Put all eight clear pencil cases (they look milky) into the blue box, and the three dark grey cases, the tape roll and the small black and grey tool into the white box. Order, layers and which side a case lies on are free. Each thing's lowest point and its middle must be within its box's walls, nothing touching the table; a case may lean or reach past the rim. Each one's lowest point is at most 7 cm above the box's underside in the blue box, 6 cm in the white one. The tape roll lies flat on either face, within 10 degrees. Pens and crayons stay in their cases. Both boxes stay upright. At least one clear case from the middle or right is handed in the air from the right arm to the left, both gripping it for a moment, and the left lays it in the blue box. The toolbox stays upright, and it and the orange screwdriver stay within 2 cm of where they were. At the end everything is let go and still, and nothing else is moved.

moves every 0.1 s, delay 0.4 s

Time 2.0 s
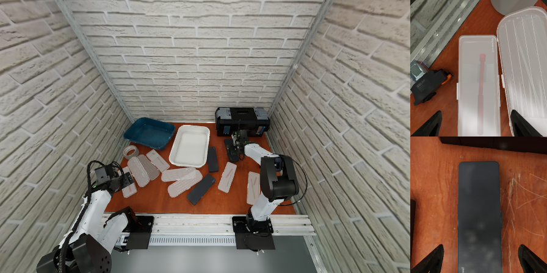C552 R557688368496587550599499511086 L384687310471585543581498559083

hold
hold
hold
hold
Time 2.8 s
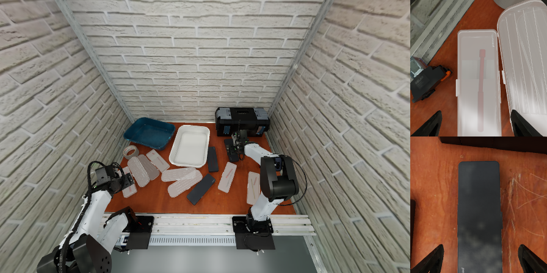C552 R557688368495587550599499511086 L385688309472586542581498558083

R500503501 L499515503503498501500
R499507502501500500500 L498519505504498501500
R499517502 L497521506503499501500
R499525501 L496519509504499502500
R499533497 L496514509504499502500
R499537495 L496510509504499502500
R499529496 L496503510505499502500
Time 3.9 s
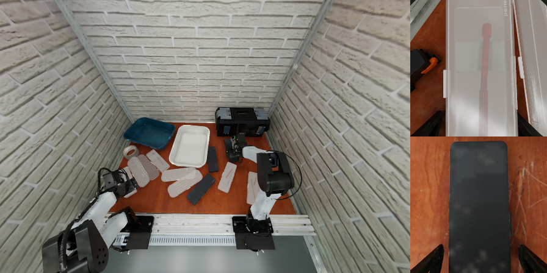C552 R557699367496587548599499511086 L386701307473588540581498559083

R500506495499500500475 L501500503501499500477
R500506495499500500475 L501500503501499500477
R500506495 L501500503
R500506495 L501500503
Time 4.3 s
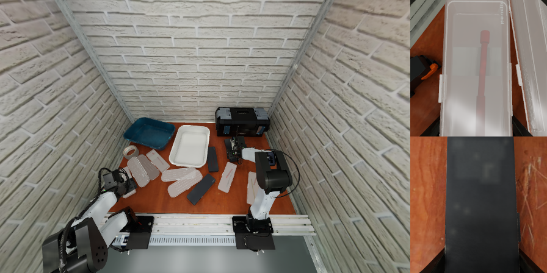C552 R557701368495586550599499511069 L385701308472586542581498559068

R500506495 L501500503
R500506494 L500500503
R500506494 L500500502
R501506494 L500500502
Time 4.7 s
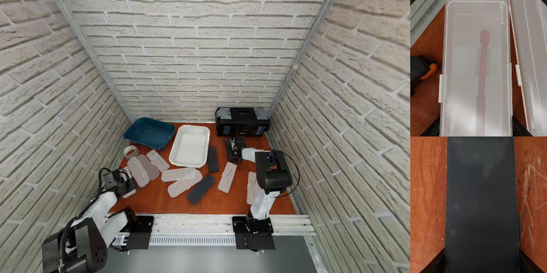C552 R557701368495586551599499511069 L386701308472586542580498559068

R501506494 L500499502
R501505490497500500490 L501493501
R501503486496500500490 L501487500499500500490
R501493483496500500490 L502471502
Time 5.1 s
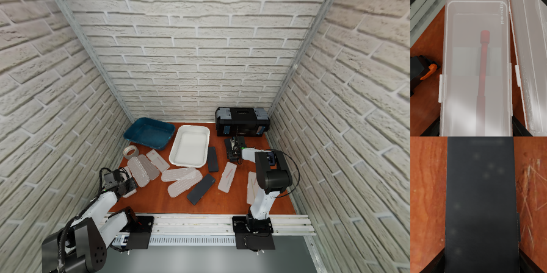C552 R557701368495586551599499511069 L386701308471586542580498560068

R502484480497500500490 L500456507
R502476477497500500490 L498441520499500500490
R502467479 L497437527
R502459484 L496440540497504500490
R502456485 L495445549498508500490
R497453487501502500490 L493461562500516501490
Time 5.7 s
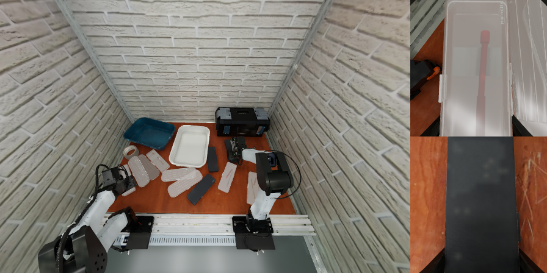C552 R557700365495587549599499511069 L386693311472586542581497559068

R491449490501503500490 L492469574504523502490
R473450497501506499490 L494482582505530502490
R456452503501508499490 L494487588507534503490
R438458505501510499490 L494487590508536503490
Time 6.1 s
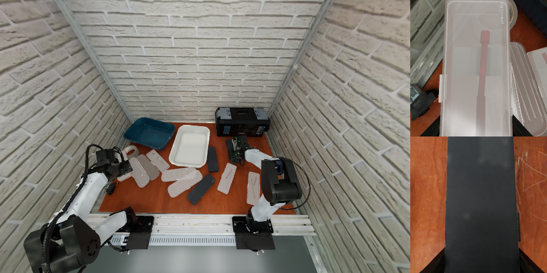C552 R557692360495588548599499511069 L385674326475586544583496555068

R432463506501514500490 L495487590509538502490
R431474501500516499490 L495486589509537502490
R433481495499517499490 L495488586508537501490
R440486498500517498490 L495494578506532501490
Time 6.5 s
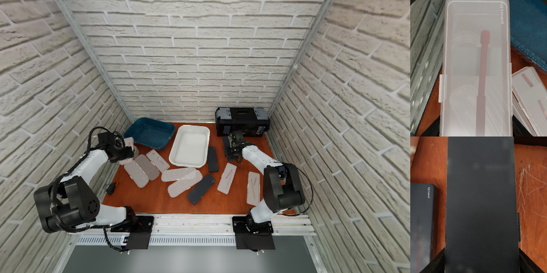C552 R546680360496587548599499511069 L382673351488587548595495532068

R445489506501517498490 L496501571505528501490
R455493527502516498490 L497511558503522500490
R462496543502515498490 L497518551503517500490
R468506546503513499490 L499526537503512500490
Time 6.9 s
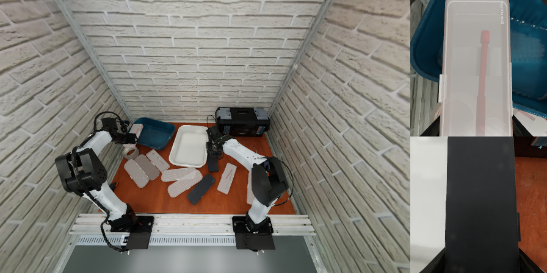C552 R519673361498587549600499506069 L380672381505584555600495499068

R472514540504511499490 L498531528503508500490
R483532521502509498490 L499537513502506500490
R486544509501506498490 L499538510503504500490
R491546502502504498490 L501531507504504500490
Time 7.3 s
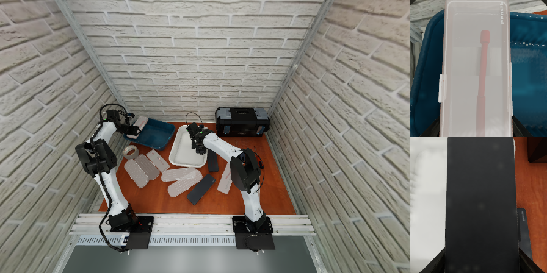C552 R498674370502587549600500496069 L377677402513581557598498480068

R493543502503503499490 L501527506504503500490
R497532504504503500490 L500516508505503500490
R499521507505503501490 L500508506504503500490
R499507508506503501490 L500504505503503500490
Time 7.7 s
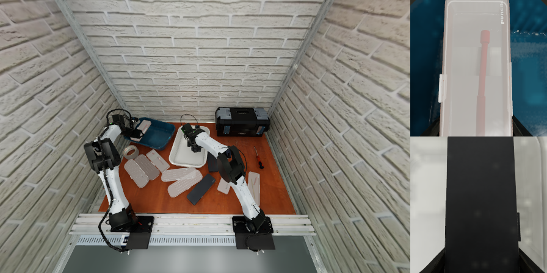C552 R491689377506588548599499490069 L376692404515583554597496478068

R499500506505502500490 L501502504503503499490
R501499504503502499490 L501502504502503499490
R502499503503502499490 L501502503502503499490
R503499502502502498490 L501501503502502499490
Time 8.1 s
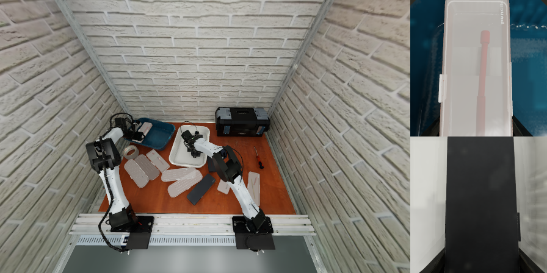C552 R490700377506588548599499489069 L376696405515582555597497477068

R503499501502502498490 L500499503
R503498501502502498490 L500498502
R502498500
hold
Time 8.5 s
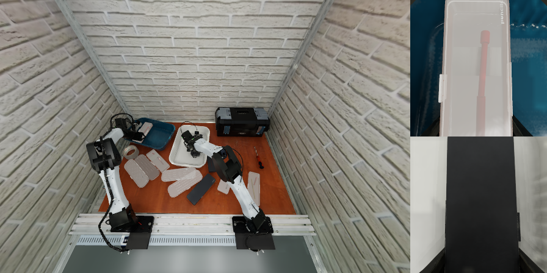C552 R490700378505587549599501489069 L377697406516581556597497476068

hold
hold
hold
hold
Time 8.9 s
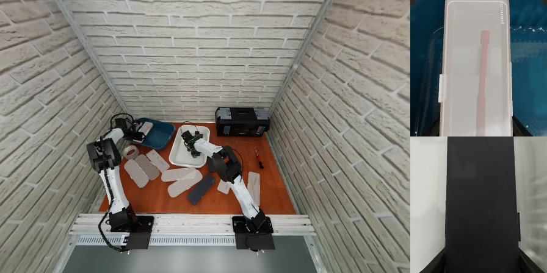C552 R491700379507586551599499487069 L377696407517580557597497475068

hold
hold
hold
hold
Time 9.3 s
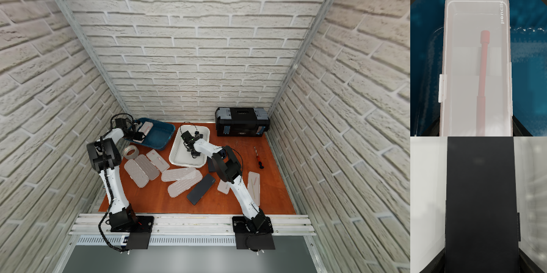C552 R491700378508586551599499487069 L377696406518580557597497475068

R500501500499500500514 L500502499499500500514
R501504499499500500509 L501505498498500500511
R500501500499500500507 L500502499499500500509
R500498501 L499498501
R500488500 L499488500
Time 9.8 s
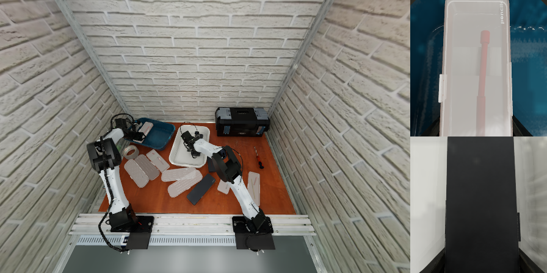C552 R491700378508586551599499487069 L377697406518580557597497475069

R501478499 L500478499
R500458499 L500460497
R499441500500499501500 L501444495500500501500
R500430491501492502500 L503438482501499500500
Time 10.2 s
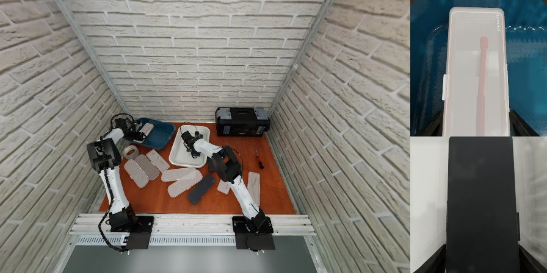C552 R491700378508586551599499487077 L377696406518580557597497475079

R503427481500486502500 L506436467
R509430461500474502500 L510445445501491497500
R509436449501464503500 L510456432501484494500
R512448438501457502500 L509473420500473489515
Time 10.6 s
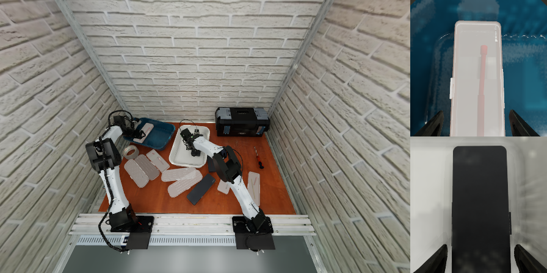C552 R491693378509586550599497487077 L377690407518581556597496475079

R509452440502452504500 L506480421500465487515
R505462447503450504500 L505486420499459485509
R504471454503449504500 L505487421499456485500
R503481460502449504500 L505492420498454484500
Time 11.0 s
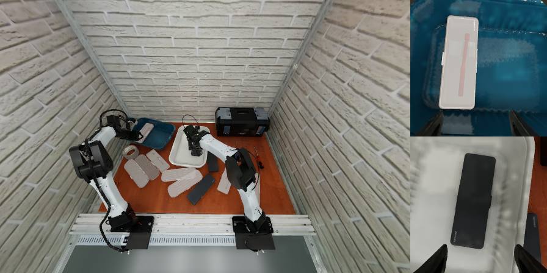C552 R497676366499587549600497508077 L383677388518581555598491481082

R504488464502449503500 L505498418497454484500
R503494465502448503500 L505506418496454484500
R501496463502447504500 L506513417495455484500
R501505463500447504500 L505518430495461486500
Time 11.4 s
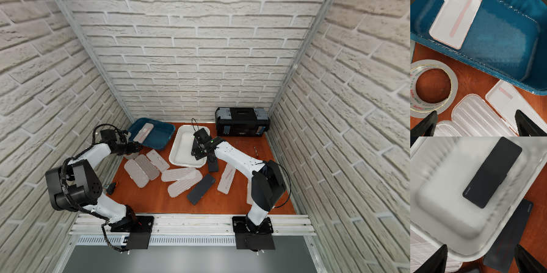C552 R502667349477587543586497550077 L389676359512582556596476516094

R502511462499447504500 L503521441495468488500
R502514463499447504500 L500519463495478492500
R503515463498447504500 L497516477496486496500
R503516463498448504500 L496509489496491499500
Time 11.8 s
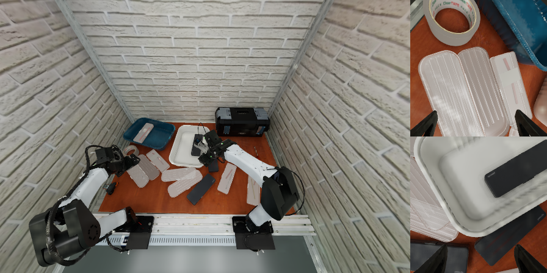C552 R505668340463588529556497583077 L394678332502582557577462552094

R504517463497448504500 L494504493497494501500
R504515463497448505500 L493500496499495502500
R504513464497449505500 L493500496499496502500
R505511466497450506500 L493500496499496502500
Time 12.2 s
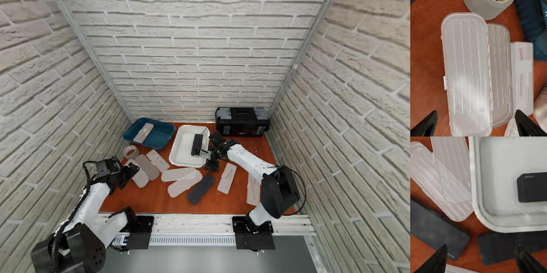C552 R508673333455589509512497599077 L396684321500583555562457566094

R506510466497452506500 L493500496499496503500
R505511469496459505500 L494500496499497502500
R505513472495467505500 L496500497499498502500
R501508479495478505500 L498501497
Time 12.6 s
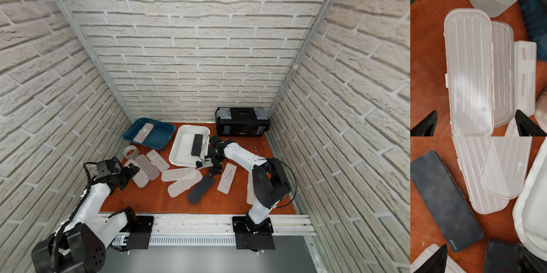C552 R510682325459590486465499594077 L396685320500584554560457567094

R500504485495487504500 L500501498
R500500487495493503500
R500499487494496502500 L501501499
R500498487494498502500 L501501499
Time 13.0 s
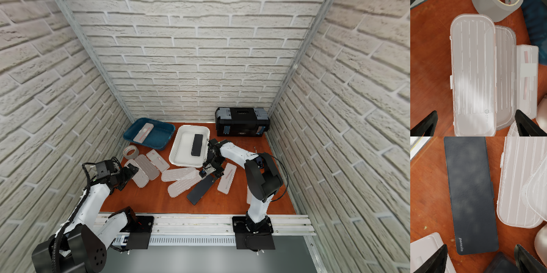C552 R512688319466590472433498575077 L395684320497584554559458569094

R500498487493498502500
R500498488493499501500
R500498488494499502500
R500497489494499501500
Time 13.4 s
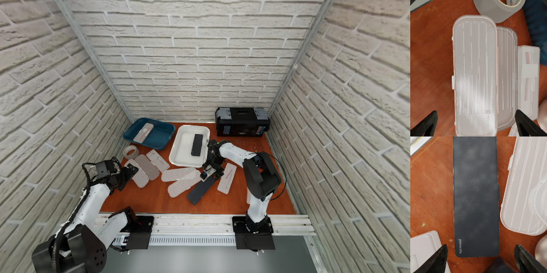C552 R512689319466589470428496570077 L394685319496584554559459569094

R499497490495499502500
R499497493496500501500
R499499496
hold
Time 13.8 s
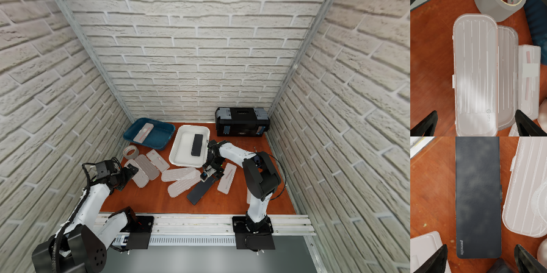C552 R512689318467589469428497569077 L394685319496584554559459569094

hold
hold
hold
L500503503500499501500
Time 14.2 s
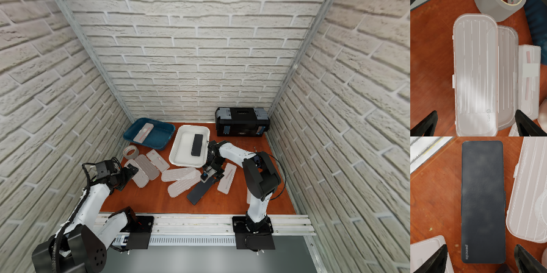C552 R512688315466587465427499569077 L394685319496584554559459569094

L501505506500498502500
R499506502 L504513510500498503500
R498511502501500501500 L506519513501499503500
R498520502 L506523512502499502500
R498527503 L503522513503498502500
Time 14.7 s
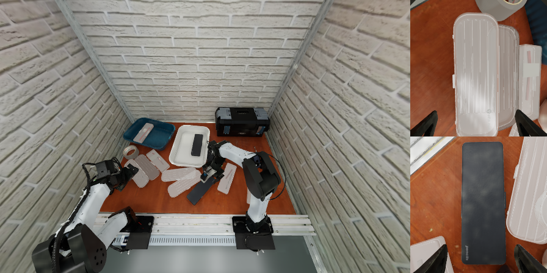C552 R512688315466587465427499569077 L394685319496585553559459570094

R497528504 L502515513504498502500
R497528506503500502500 L501510512504499502500
R499526505 L500504510504499502500
R503528502501500497500 L500502507503499502500
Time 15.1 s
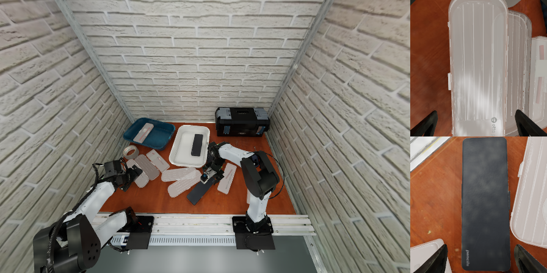C552 R512692314466587463427501569077 L397693320496587549560462571094

R505523501500500495466 L500500505503499501460
R501509506503500497466 L500500504502499501460
R501503507504500498475 L500500503501500501476
R501503507504500498475 L500500503501500501476
